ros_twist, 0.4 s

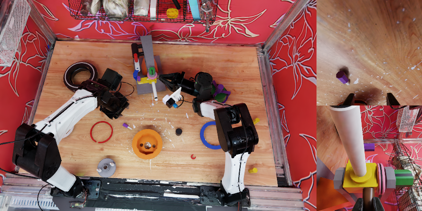R 456 -28 147, 32 95 0, 2 -1 100, 14. L 321 132 82, 8 -26 -96, 77 -60 22, 35. Camera 24 -38 890, 38 2 -93, 5 -100 -1

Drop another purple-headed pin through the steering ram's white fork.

right_twist: {linear: {x: 0.000, y: 0.000, z: 0.000}, angular: {x: 0.00, y: 0.00, z: 0.00}}
right_gripper: {position: 0.011}
left_twist: {linear: {x: -0.019, y: 0.007, z: -0.015}, angular: {x: -0.06, y: 0.20, z: 0.20}}
left_gripper: {position: 0.036}
